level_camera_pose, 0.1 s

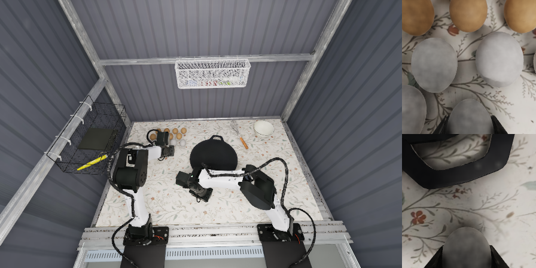R -5 865 309, 11 99 11, 88 -5 -47, 41. L -223 867 591, 0 83 56, 100 0 0, 41. Camera 890, -1 77 64, 100 2 0
R499716327511599511588495453041 L444717398500583556600500500041

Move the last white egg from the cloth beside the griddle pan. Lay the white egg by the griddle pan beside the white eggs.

R498715329510598514587498452038 L444716400500581559600500501037
